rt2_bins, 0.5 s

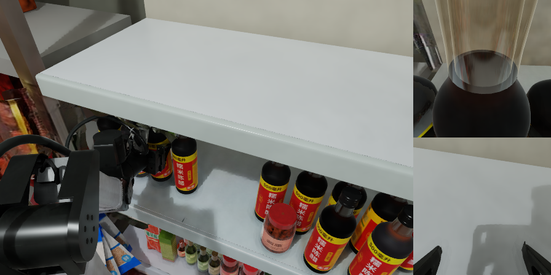R 274 -275 419, 85 -1 -52, 0 -100 1, 92. L 403 261 147, 95 -23 -23, -23 -97 2, 64. Camera -132 39 638, 76 12 -64, 16 -99 0

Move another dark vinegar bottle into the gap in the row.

0 128 128 128 128 128 128 0 107 132 132 128 130 137 191
